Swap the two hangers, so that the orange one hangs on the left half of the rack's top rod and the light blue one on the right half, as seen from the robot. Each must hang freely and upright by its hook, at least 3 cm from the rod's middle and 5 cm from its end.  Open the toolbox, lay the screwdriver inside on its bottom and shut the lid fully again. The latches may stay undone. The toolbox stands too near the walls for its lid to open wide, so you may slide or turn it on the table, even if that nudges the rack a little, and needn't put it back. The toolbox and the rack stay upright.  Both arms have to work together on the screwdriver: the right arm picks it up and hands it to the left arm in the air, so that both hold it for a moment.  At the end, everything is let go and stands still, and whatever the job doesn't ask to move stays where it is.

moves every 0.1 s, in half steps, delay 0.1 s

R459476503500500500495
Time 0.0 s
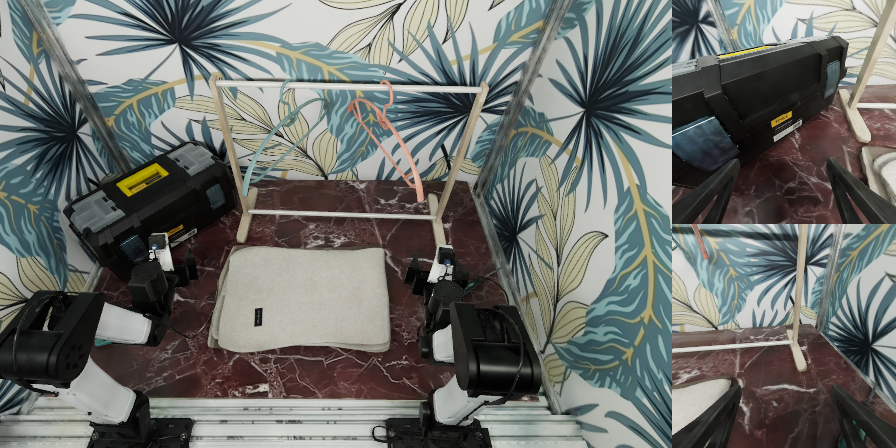C550 R563690381514513598599499486089 L394696387479526594597512519089

R418452509500498500495
R386426512
R390414516501506501500
R403428514493512502500
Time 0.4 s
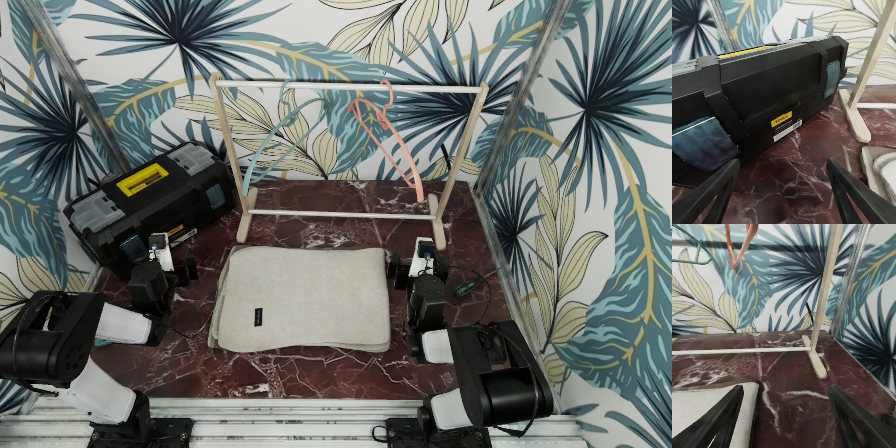C550 R544679383506509599600500494085 L394696387479526594597512519089

R408444511489516500500
R410446509487516499500
R408442508490516499500
R407438509491514498500
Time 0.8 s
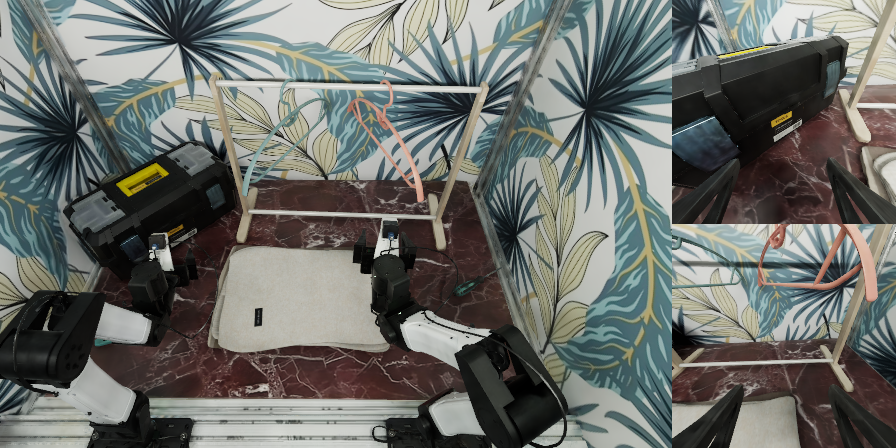C550 R524667385506511599600501494085 L394696387479526594597512519089

R403442511491514498500
R403444511490512496500
R400440511491512498500
R398438510493510496500
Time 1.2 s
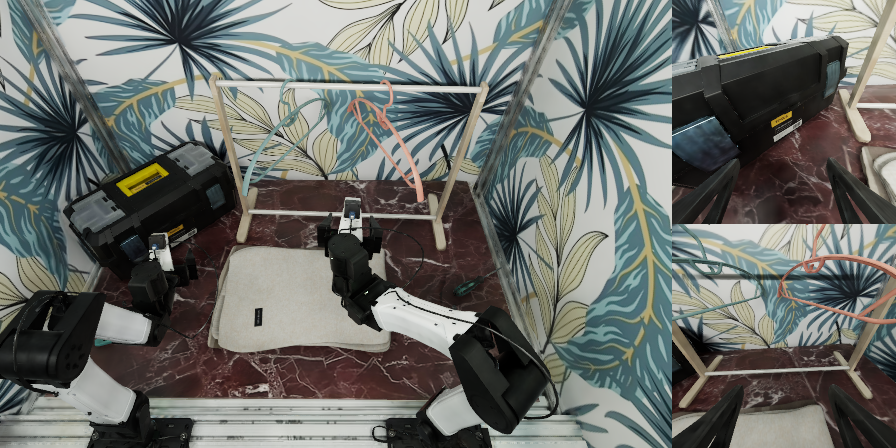C550 R507657387507512599600500493084 L394696387479526594597512519089

R397438508494510497500
R396440507493508496500
R396440507493508496500
R393438507493506496500
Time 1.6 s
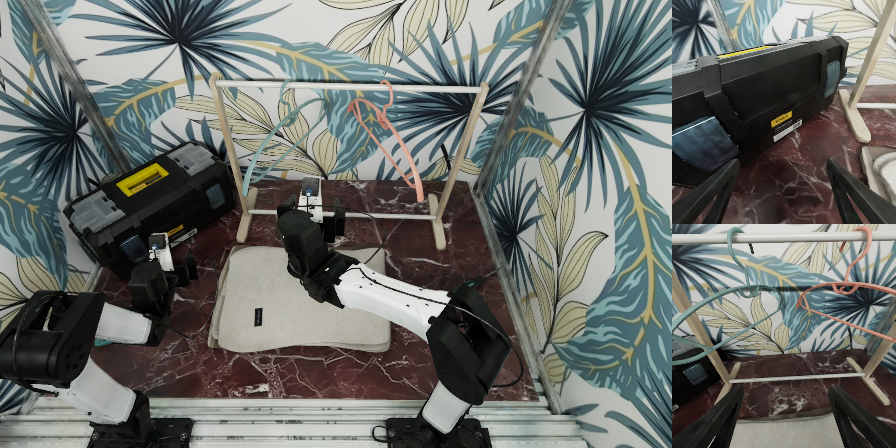C550 R485644390507513599600502493084 L394696387479526594597512519089

R391440506494506495500
R407452507493506493500
R421464506493506493500
R434472507493506490500
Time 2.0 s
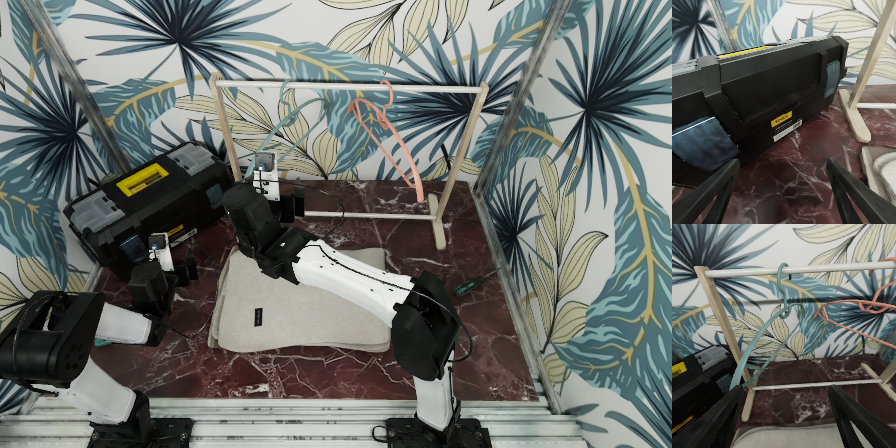C550 R468634392506513599600503493084 L394696387479526594597512519089

R462486503493506490500
R478502526494504492500
R492514550494504492500
R495512550497504494500
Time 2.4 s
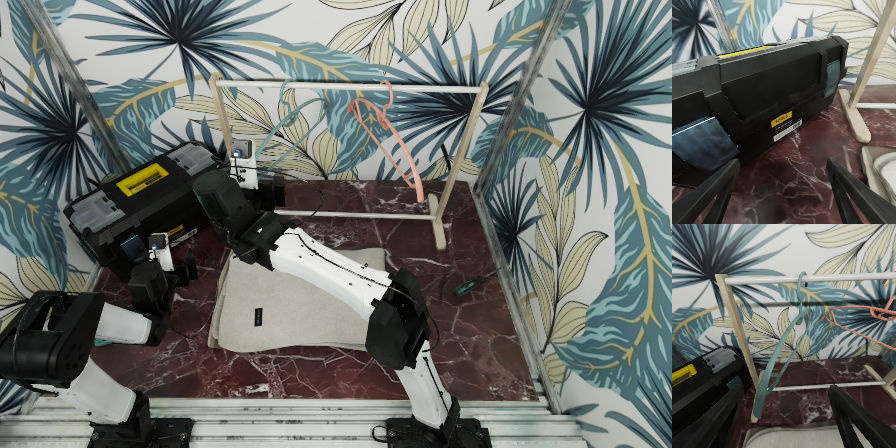C550 R460630395507515599600502493084 L394696387479526594597512519089

R502516557497502494500
R505516551497500494500
R502506548
R499504534
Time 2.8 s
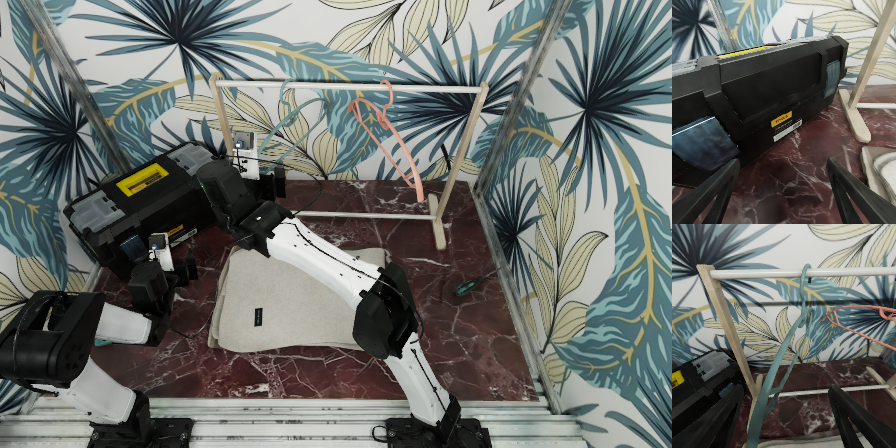C550 R460632404509516598600501490084 L394696387479526594597512519089

R497506530
R495506526
R497506527
R497508524
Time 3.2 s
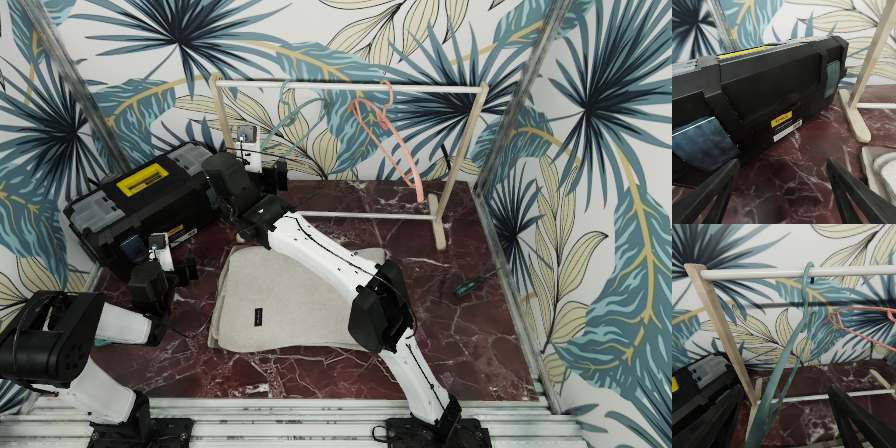C550 R460632408509516598600501491084 L394696387479526594597512519089

R501508525
R501506523
R499506521
R498506517
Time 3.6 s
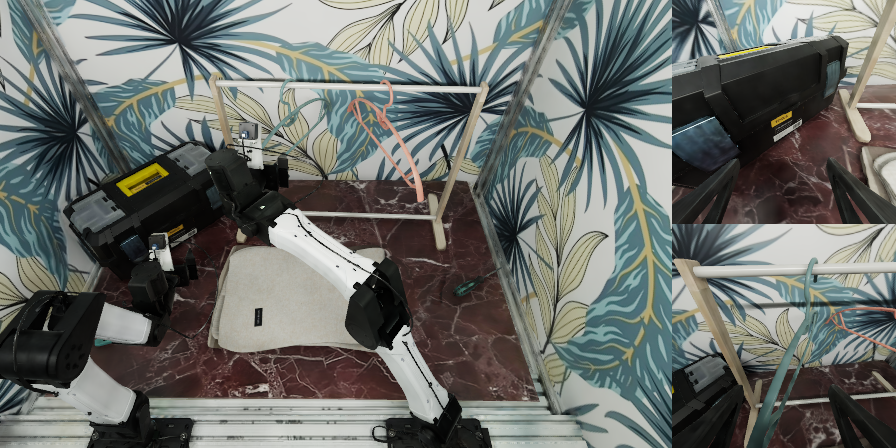C550 R461633411509516598600501491084 L394696387479526594597512519089

R496506513
R498506509
R499504507
R500504506
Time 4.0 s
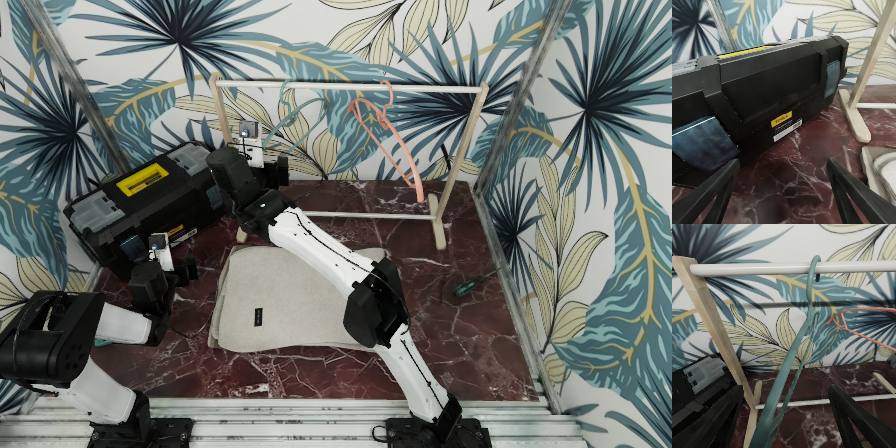C550 R460634412509516598600501491084 L394696387479526594597512519089

R500502506
R500504506
R500504503
hold
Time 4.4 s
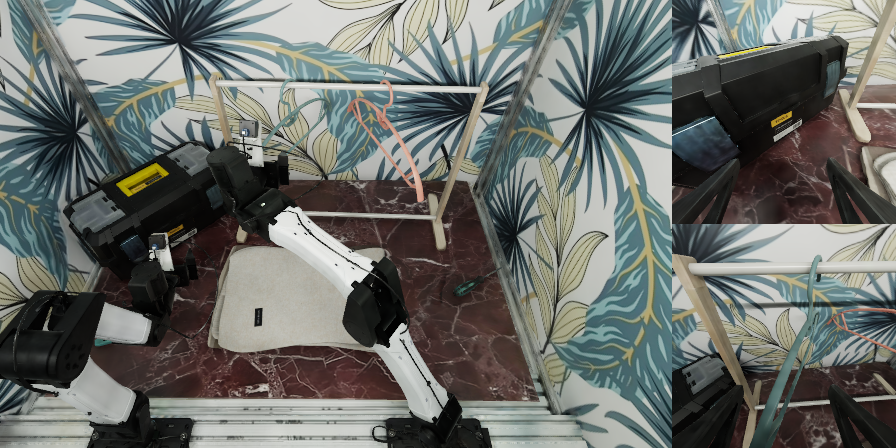C550 R460634413509516598600500491084 L394696387479526594597512519089

hold
hold
R520498496500500500460
R541496494499500501460
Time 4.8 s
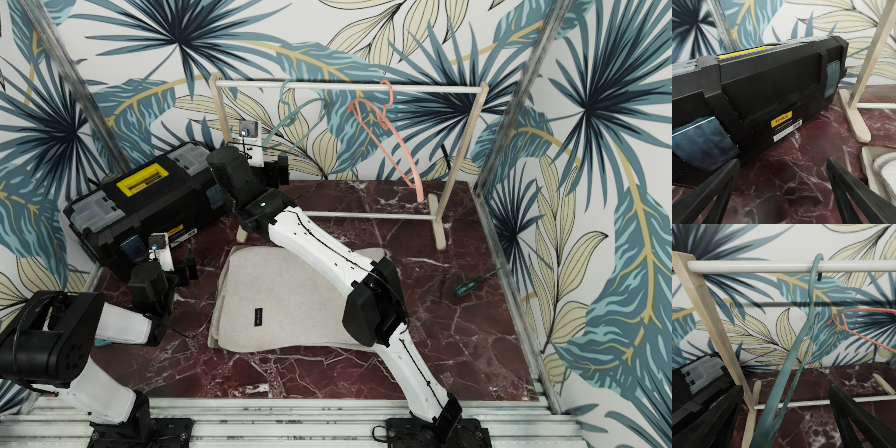C550 R460634413509516598600499491067 L394696387479526594597512519089

R560492490499502501460
R576456486503502508460
R559428483511502515463
R536422482513500518485
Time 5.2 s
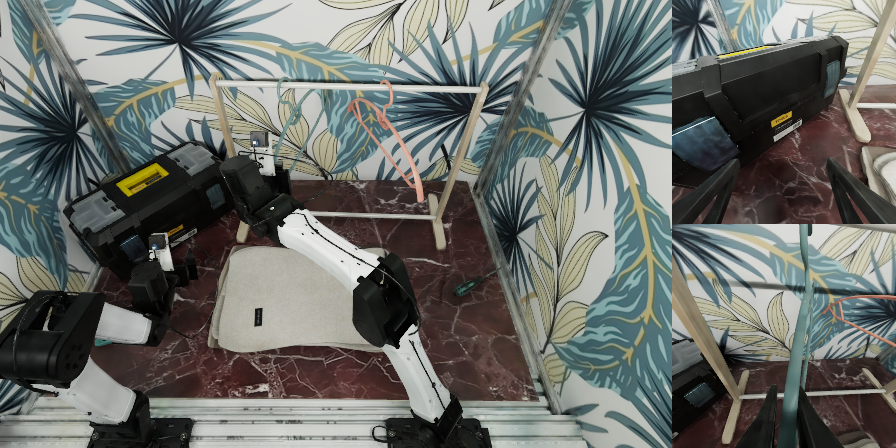C550 R469641413512522597599492490013 L394696387479526594597512519089

R516438488512500516488
R510454493509498514489
R508456494509498514489
R508456494509498514490
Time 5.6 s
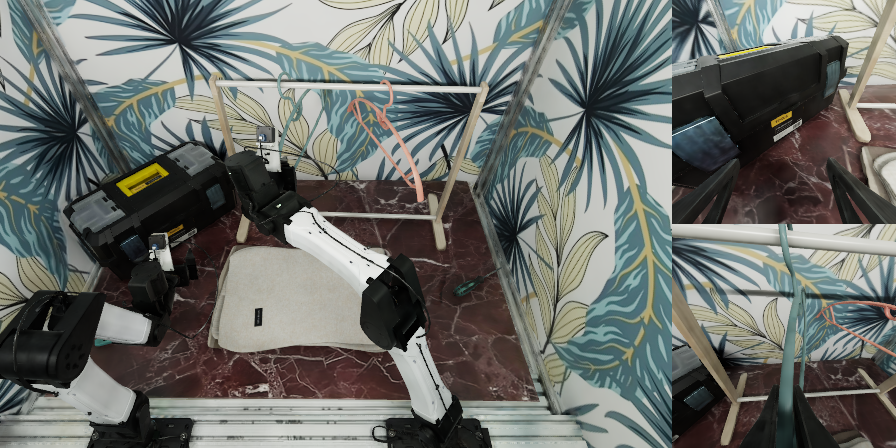C550 R470639412512521597599493489012 L394696387479526594597512519089

R507456493509498514490
R505458494510498512490
R504466496509498511490
R500480500506500505490
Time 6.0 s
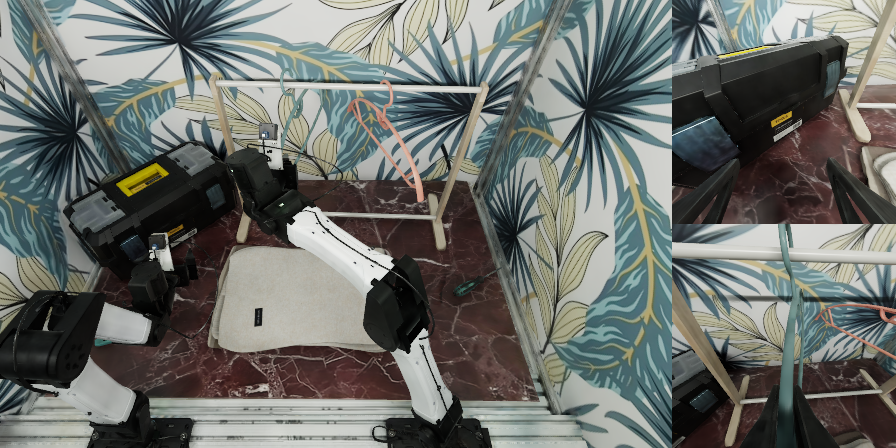C550 R471634411510519598599498490011 L394696387479526594597512519089

R497476497
R494466495
R495440485
R492426476
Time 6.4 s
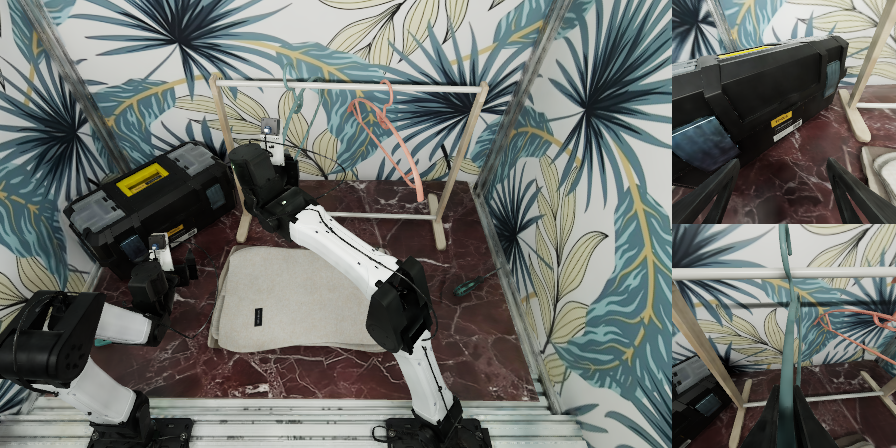C550 R472628410510517598600501490011 L394696387479526594597512519089

R490442458
R483476441494502492490
R488492421494498492491
R506482405496496496491
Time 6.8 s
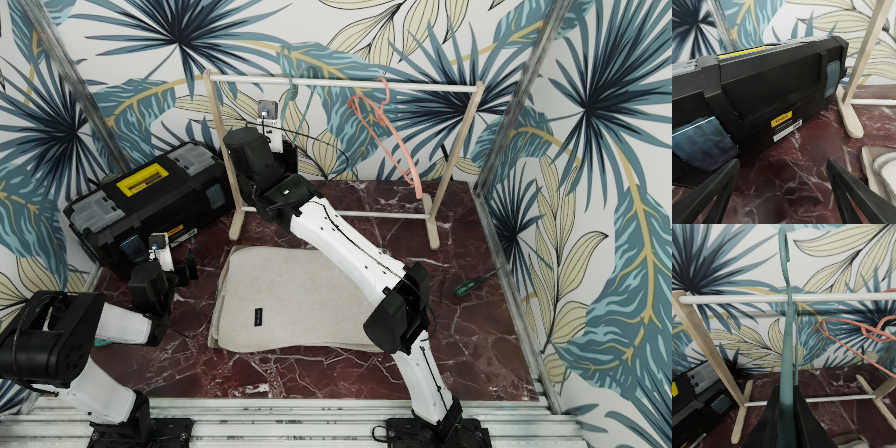C550 R469622404505520598600499495010 L394696387479526594597512519089

R529464412
R559456424503498503491
R571466438503494503491
R582464437503488503491
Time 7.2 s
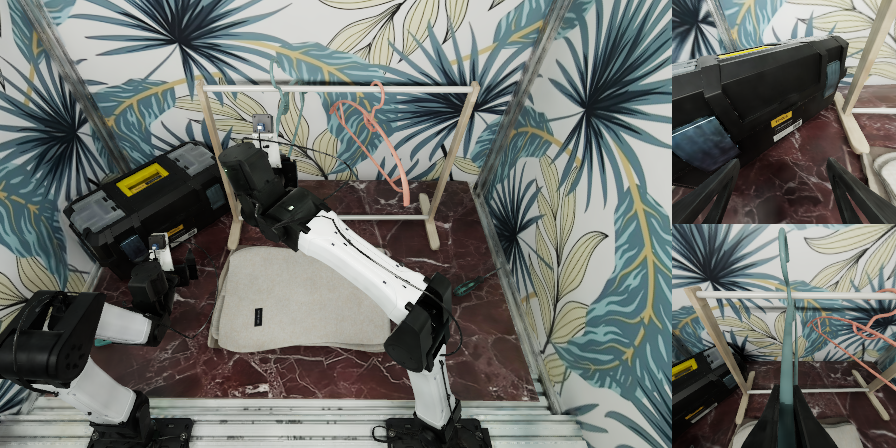C550 R473620392498522597600498502010 L394696387479526594597512519089

R563462452504490504491
R562462462506490503491
R567464469509490502491
R582460464511488502491
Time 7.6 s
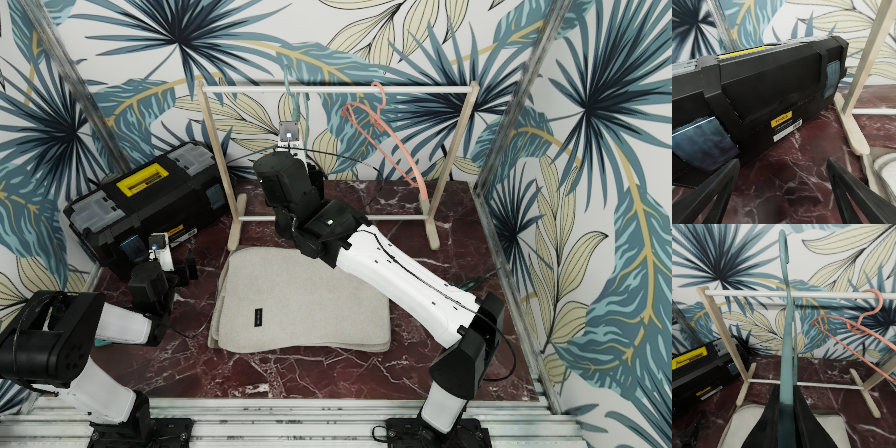C550 R481617385489524597599499511010 L394696387479526594597512519089

R570460469511492502491
R565458470510492504491
R565456470512490505491
R578452466512488505491
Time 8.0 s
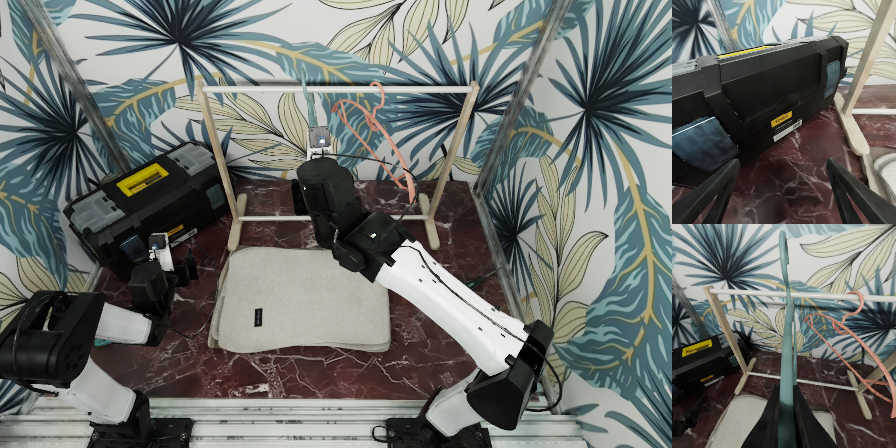C550 R493616379480524595598500521010 L394696387479526594597512519089

R567454469513492504491
R564454469513490504491
R564460472513488504491
R574460467511486502491
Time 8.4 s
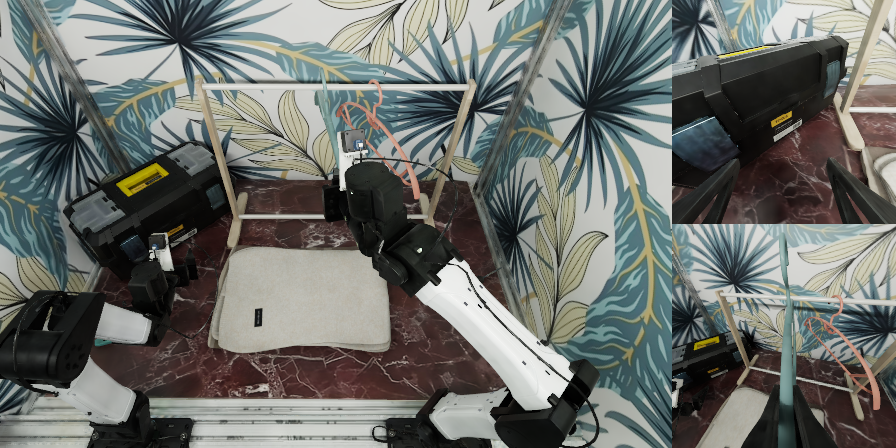C550 R504612373472522593596501529010 L394696387479526594597512519089

R561458472513490504491
R558458469513488504491
R557460471511486502491
R565470470508482500491
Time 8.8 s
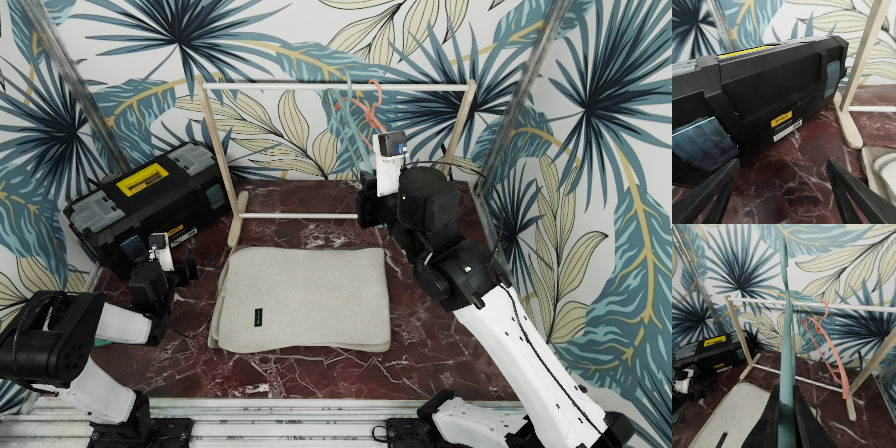C550 R517607367465517592594503535010 L394696387479526594597512519089

R546478477507484498491
R543482474506482497491
R544484473504478498491
R557488471503476497491
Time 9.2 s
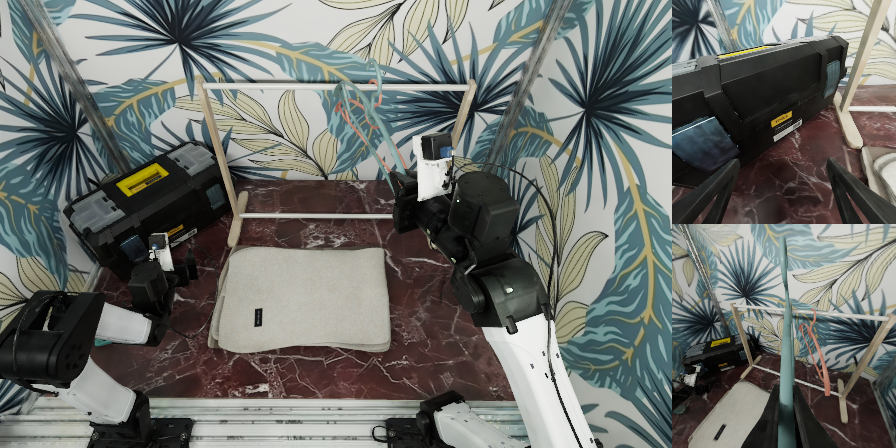C550 R527603362460513591592503540010 L394696387479526594597512519089

R539490476500478497491
R533490470500476497491
R533494468497474497491
R554502465493476499491
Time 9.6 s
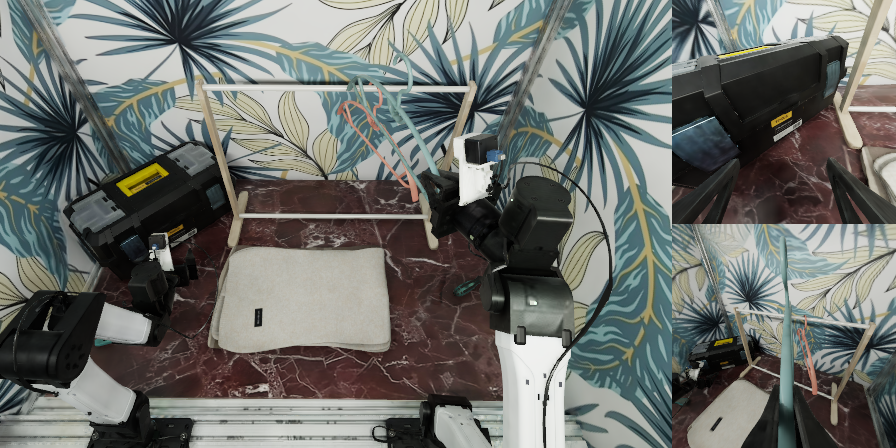C550 R540598357457508590590499543010 L394696387479526594597512519089

R531514472489474500491
R527520473485474505491
R533524476483480509491
R564526480482490511491
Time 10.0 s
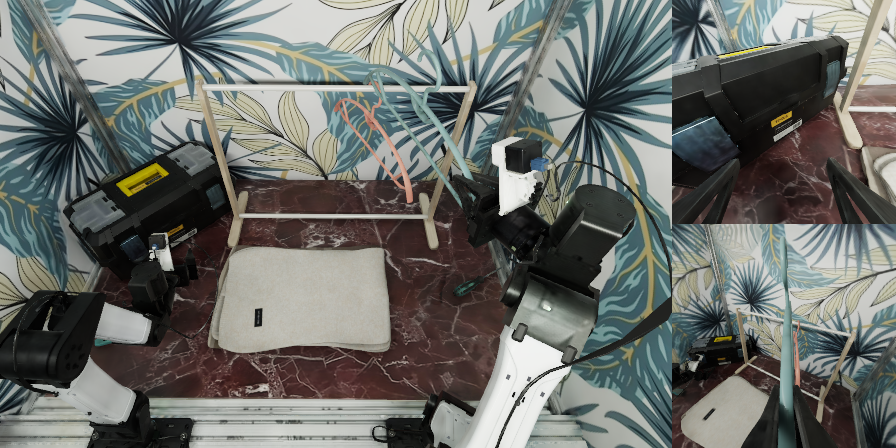C550 R549594350455506589589491546010 L394696387479526594597512519089

R552530488482492513491
R552532488482496516491
R556536486482504519491
R576532483484514520491
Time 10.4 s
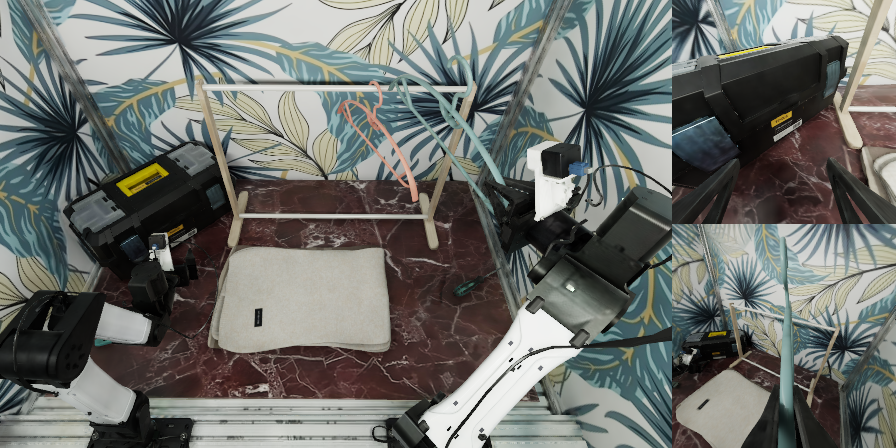C550 R560594348459509591590490542010 L394696387479526594597512519089

R553530487485510522491
R553542508484510526491
R556552527484514529491
R562548536488520525491
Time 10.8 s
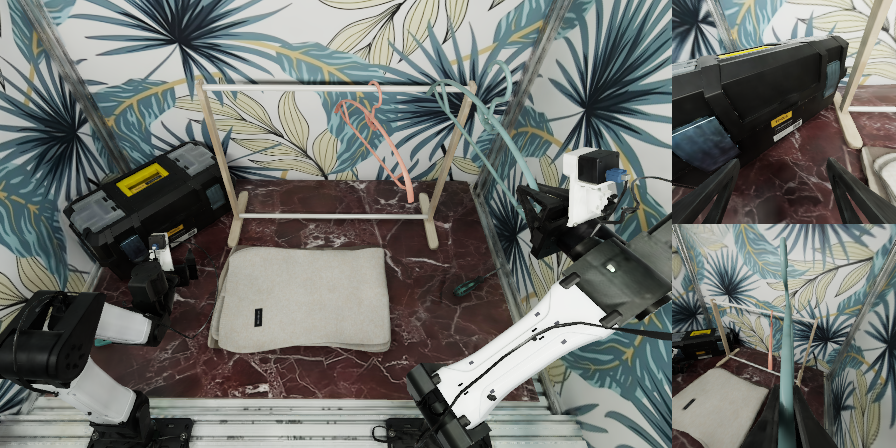C550 R570597348466511594593492535010 L394696387479526594597512519089

R548542558488518519491
R533540579488512516491
R522544597488508516491
R529540581488512516491
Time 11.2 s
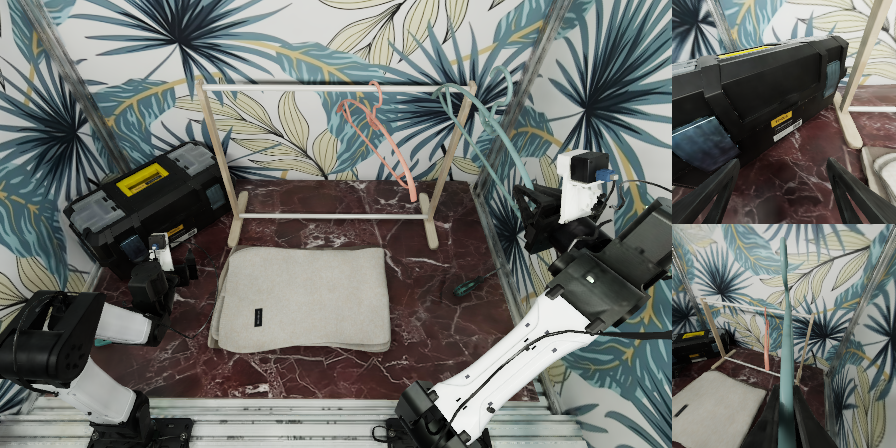C550 R571602356467511594594494534010 L394696387479526594597512519089

R527544582488514516491
R522548588486512515491
R517556603485510513491
R522552588485510513491
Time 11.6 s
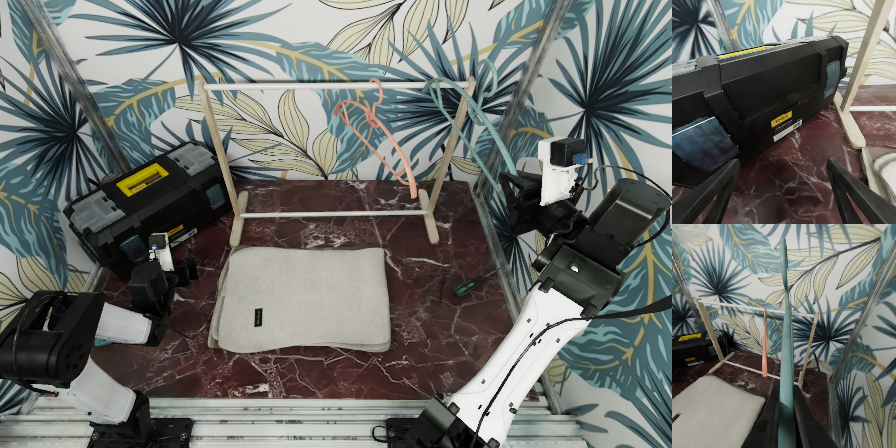C550 R570604366467511594594495534010 L394696387479526594597512519089

R519556588484510512491
R514556591485510511491
R505560600486506509491
R511560589486506509491
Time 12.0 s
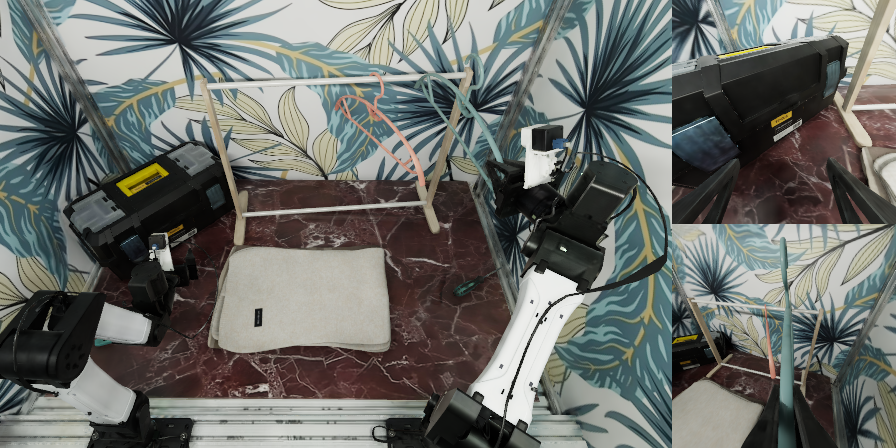C550 R568607376466511593594496535010 L394696387479526594597512519089

R512558582485508508491
R510554572485508508491
R507550566486506506491
R508544559489506506491
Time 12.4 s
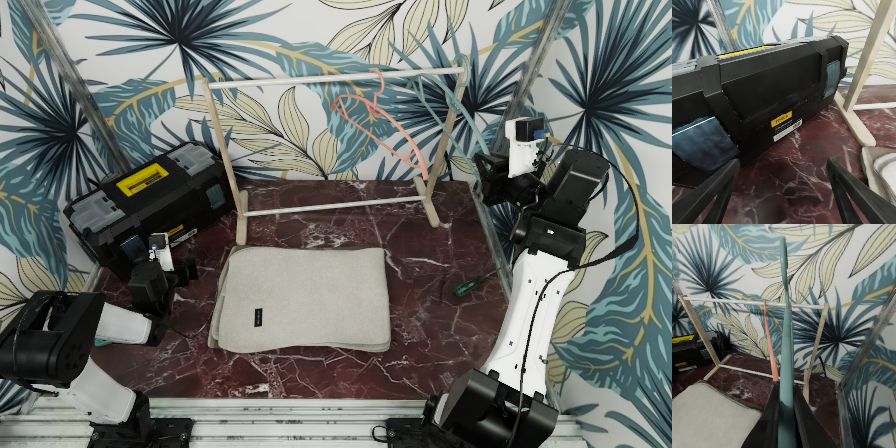C550 R567612386464513593593498536010 L394696387479526594597512519089

R508540553489506506491
R506536546489506506491
R506534544489506506491
R506534544487506505491
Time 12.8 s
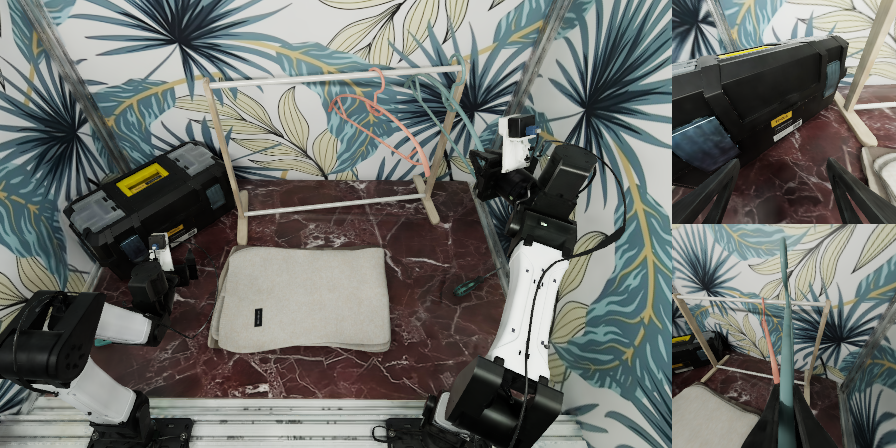C550 R567614390465513593593499536010 L394696387479526594597512519089

R505534542489504503491
R505532542490504505491
R506528535490504505491
R505526530490506505491
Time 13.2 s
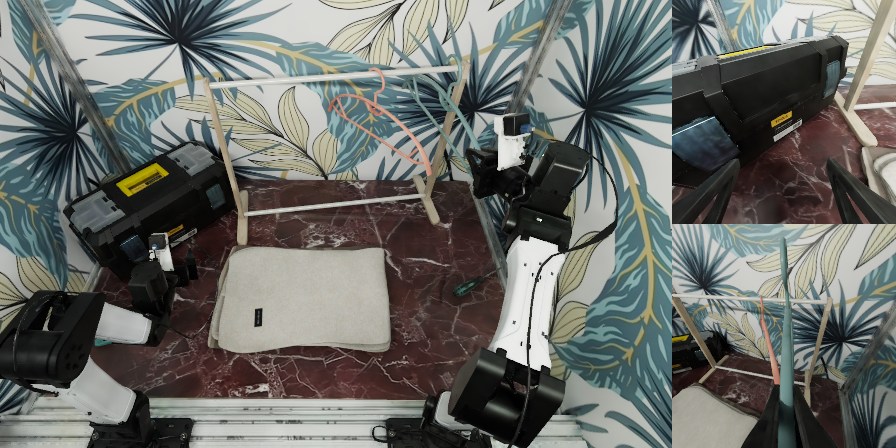C550 R566615393464514592593499536010 L394696387479526594597512519089

R507524525490506505491
R507524525490506505491
R507524522490504505491
R507524522490504505491
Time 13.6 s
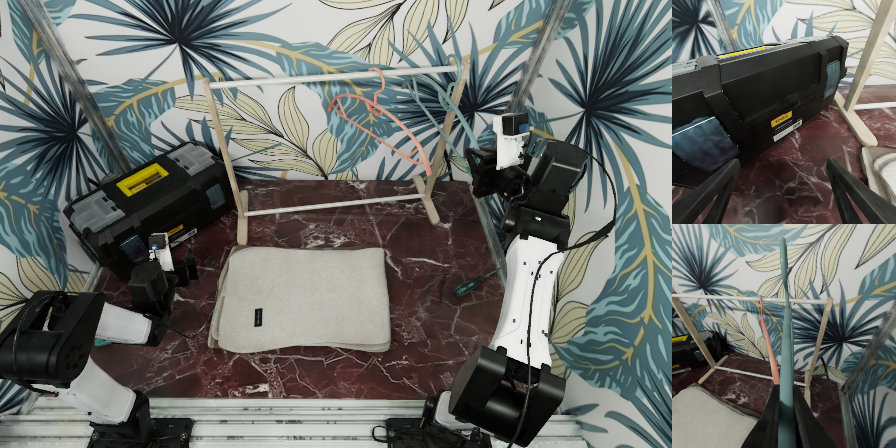C550 R566616394465514593593499536010 L394696387479526594597512519089

R506520520490504505491
R505518513492504503491
R502512504493502502491
R499510499494500503491
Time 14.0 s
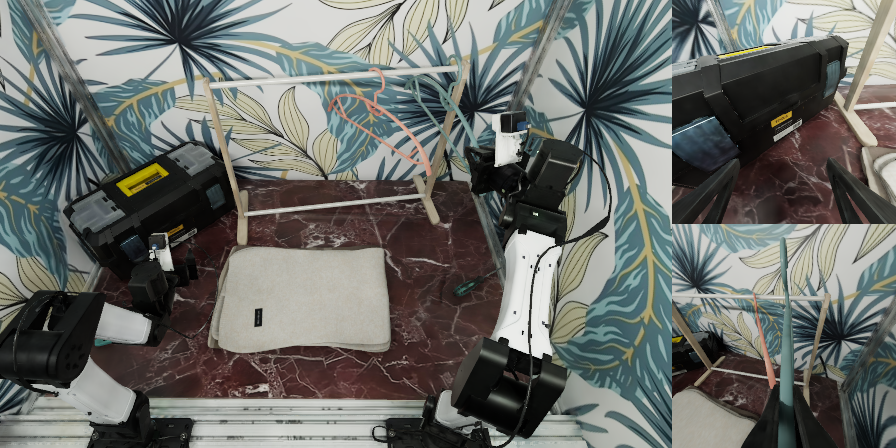C550 R567617397467515593594500534010 L394696387479526594597512519089

R500508497
R499506499
R499506499
hold
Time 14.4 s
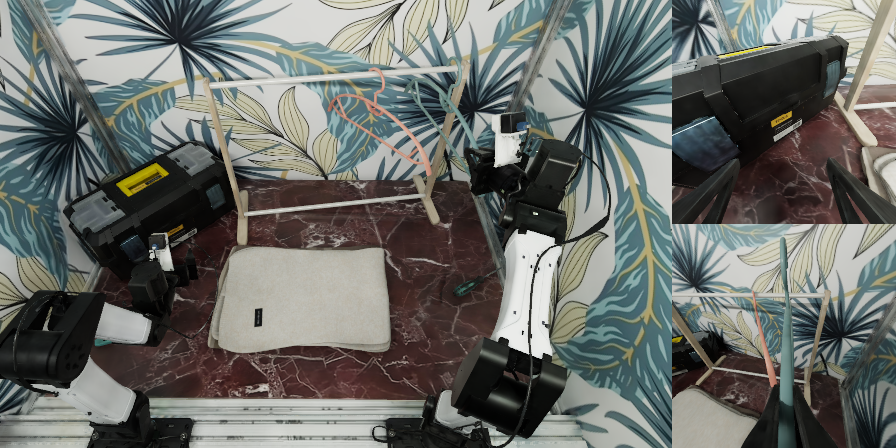C550 R567618396467517593594502533010 L394696387479526594597512519089

hold
hold
hold
R500502497 L518482516504500498467
R501504496 L537466534507502498467
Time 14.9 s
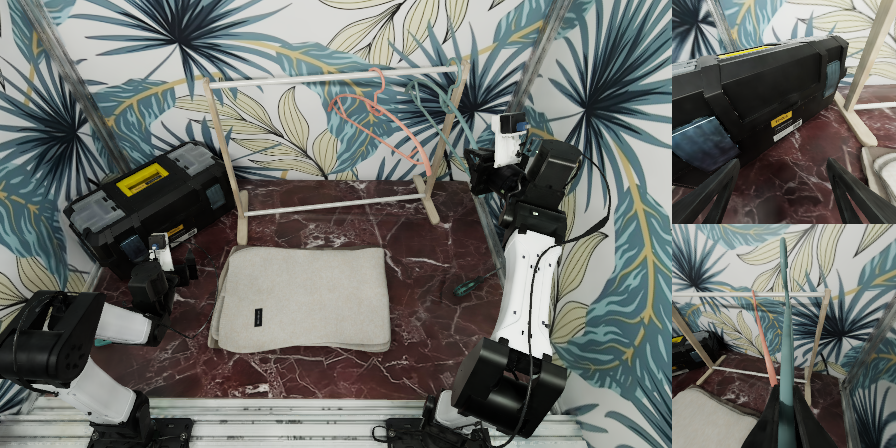C550 R567618396467517593594502533010 L394696387479526594597512519075

R501506493 L550448549511500497481
R500508494 L537454542511498497500
R501510493 L533462538510496495500
R501510490499498499491 L533468538507494495500
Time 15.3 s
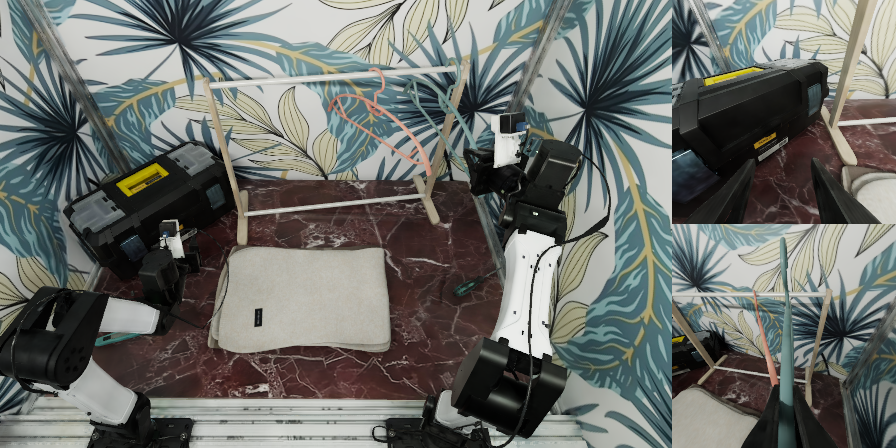C550 R567619396466517592594503534010 L403688394482519596598510517056

R502510489 L543460548507496495500
R502508489 L536462541507496495500
R502510489 L533462541507496495500
R504512487 L536466541507496495500
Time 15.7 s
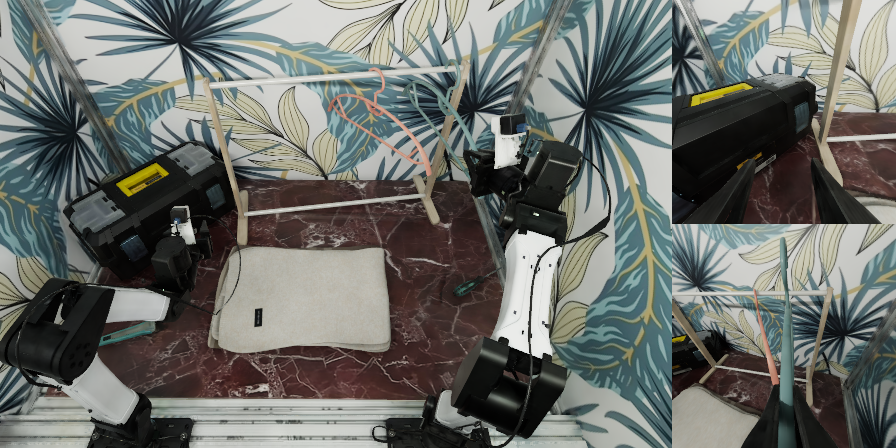C550 R567619396465517592594503535010 L409681401482515597598508517056

R504512484 L547460549508498494500
R504506484 L536466538507498495500
R501502484504498496491 L536464538507496495500
R499500483505498494491 L536464541507496495500
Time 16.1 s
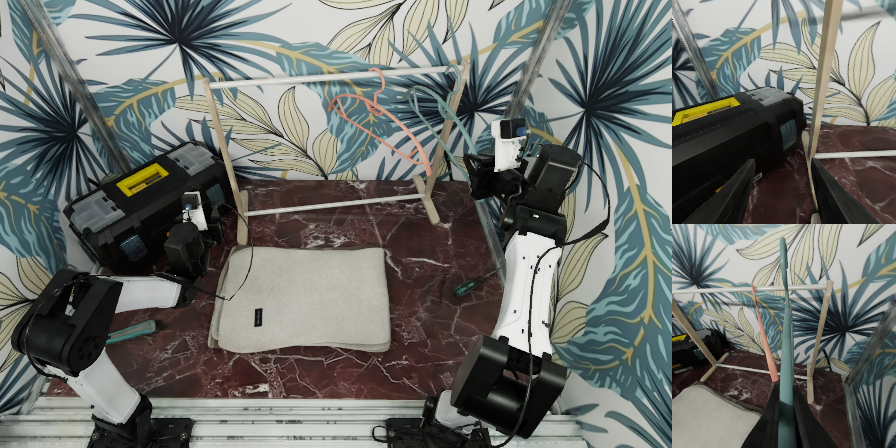C550 R568621396465519592594505535010 L416675407484511598599506516056

R499500480505498494491 L549456550510496495500
R501498482505498494491 L538466538507498495500
R501494482507498493491 L537466540507498495500
R501494482507498493491 L536466544507496495500
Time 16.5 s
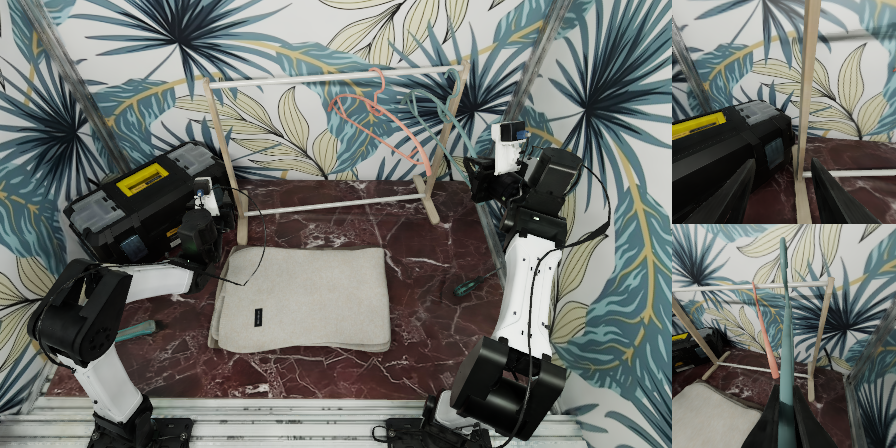C550 R568623395464519591593505535010 L424668414484505599599503515056

R501498482505498494491 L546458556508498497500
R499498483505498494491 L537470540506498497500
R499498483505498494491 L519482550
R499500480505498494491 L505494562500498500500
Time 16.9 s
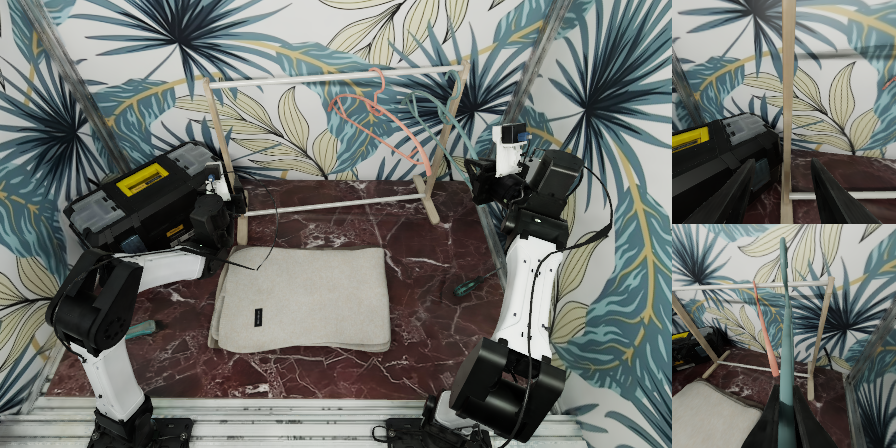C550 R568623394464519591593505536010 L430662422485500599599501515056

R501498482505500494491 L501498561
R501498482507500493491 L495506558
R501496482507498493491 L488508551
R501498482507498493491 L489504553
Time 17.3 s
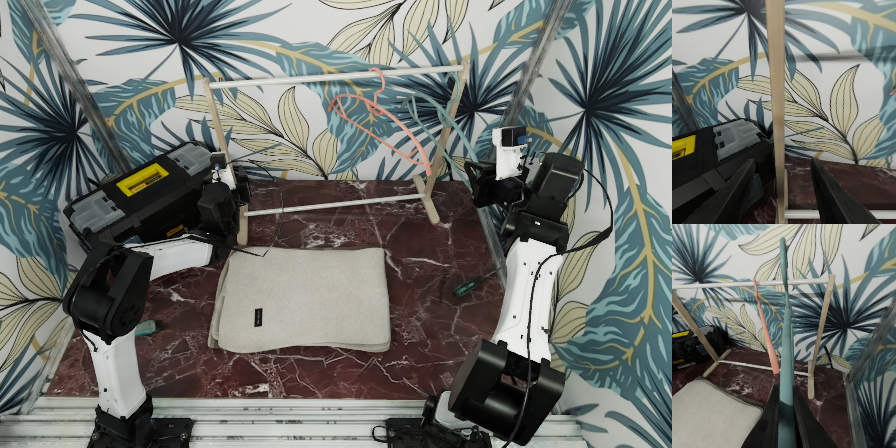C550 R568624393464519591593505536010 L431661431483500599599501517056

R501498484505498494491 L493506540
R498498485505498494491 L499508534
R499496486507498495491 L500508530
R501496484505500494491 L498506531
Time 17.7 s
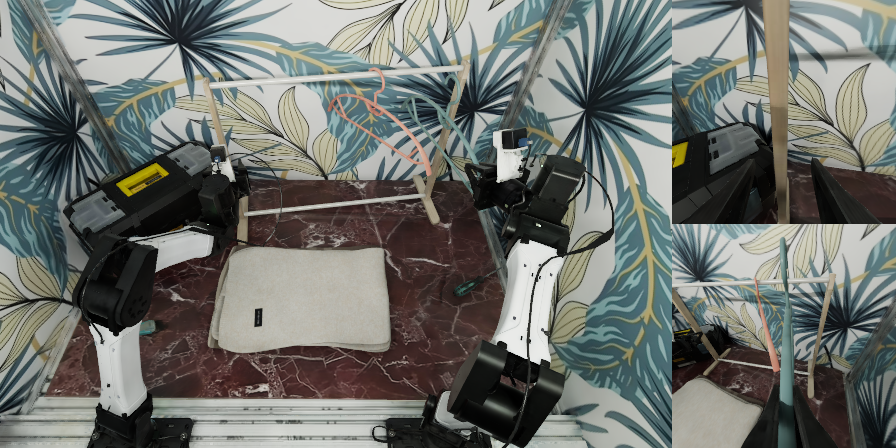C550 R569625392463519591593504537010 L430661435483500599599501517056

R501496484505500494491 L495506528
R499494486505500494491 L494506527
R499496486505498494491 L495506526
R499498486505498494491 L497504527
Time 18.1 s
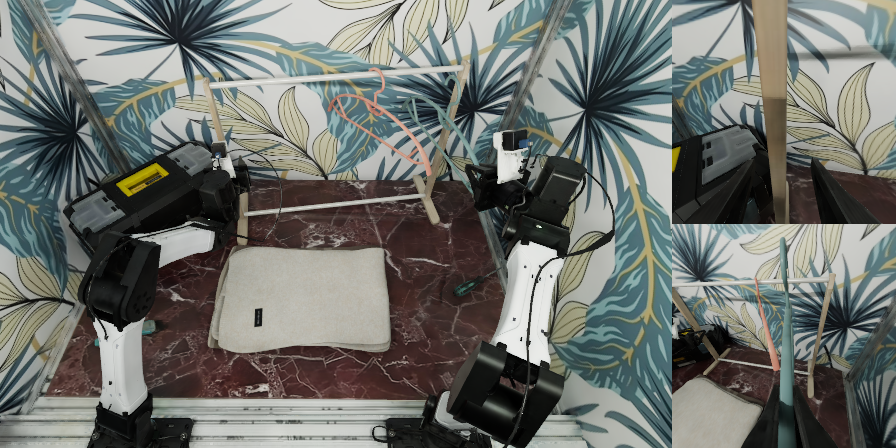C550 R569625392463519591593504537010 L429661439483500599599501517056

R499498486505500494491 L498506520
R498498487505500494491 L498506514
R498496487505500494491 L499506510
R501492490507500495491 L499506510
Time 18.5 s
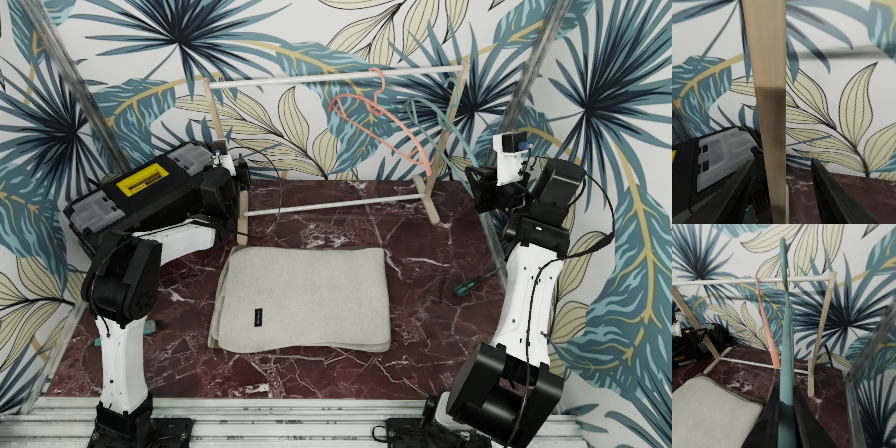C550 R569625391463519591593504537010 L429661440484501599599501516056

R501494496 L499504510
L498504509
L499504504
hold
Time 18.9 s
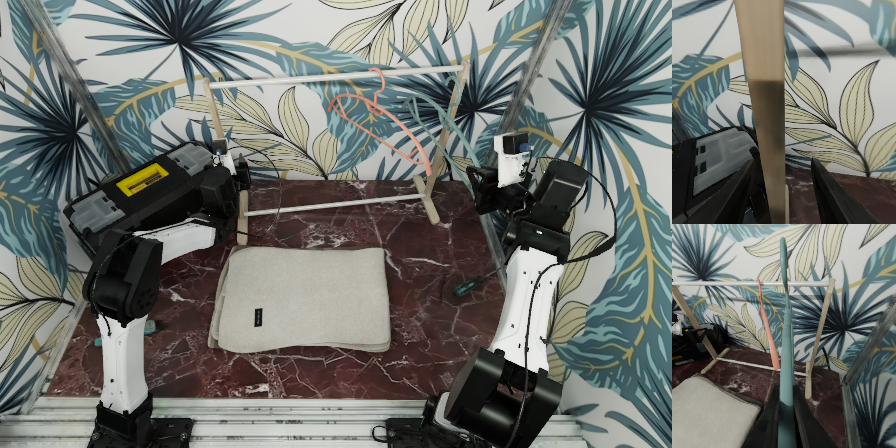C550 R569624390463517591593500537010 L429662441484501599599501516056

hold
hold
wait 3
L494500503501500499460
L488498508501502499460
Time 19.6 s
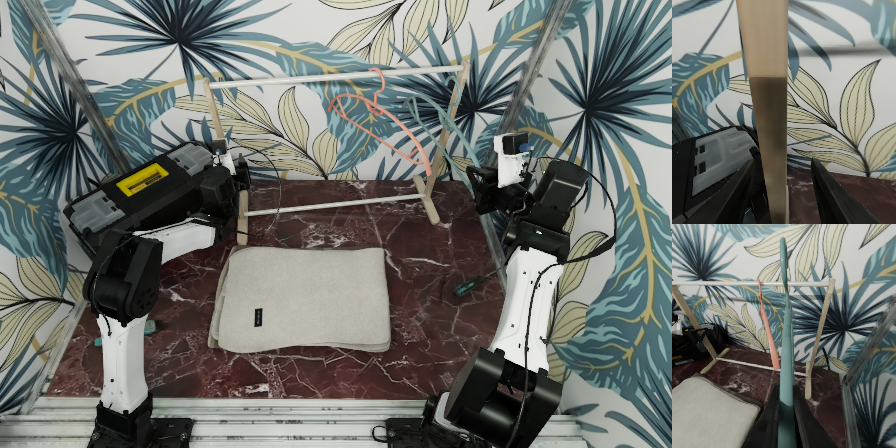C550 R569624390463517591593500537010 L429662441484501599599501516039

L488498508501502499462
L489498506501502499482
L496498502501502499489
L496498502501502499489
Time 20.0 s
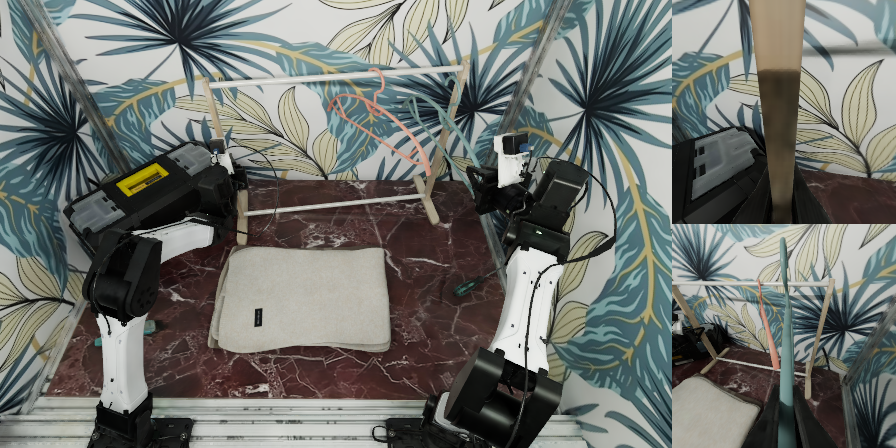C550 R569624390463517591593500537010 L428662442485501599599501515012

L496498502501500499489
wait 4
L500498500501502499490
L503498503500504497490
L504498504501506496490
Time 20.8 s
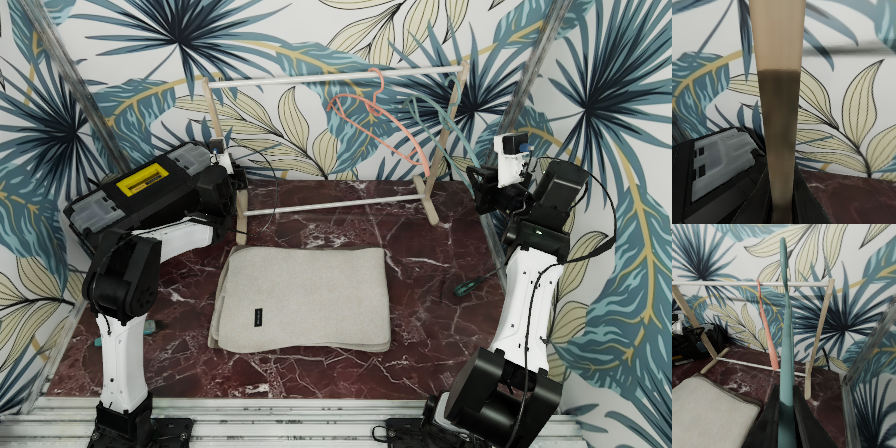C550 R569624390463517591593500537010 L427662443485501599599501515012

L507498504501508496490
L510498504501510496490
L513498504501510496490
L514498505500512494490
